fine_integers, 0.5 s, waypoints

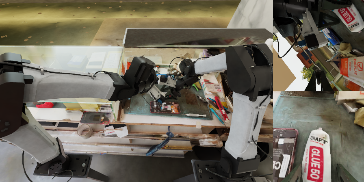R 372 -120 20, -3 71 -71, 100 4 0, 61. L 341 -44 176, 76 -42 -49, -12 65 -75, 9. Camera -72 1 573, 64 5 -77, 5 -100 -2
37249,-12025,2001,-17215,-17904,-7148,6135,34133,-4364,17637,-5866,21398,-9106,941

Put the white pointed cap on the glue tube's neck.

37043,-11934,1841,-17271,-17809,-7064,6178,34133,-4365,17627,-5876,21393,-9080,436
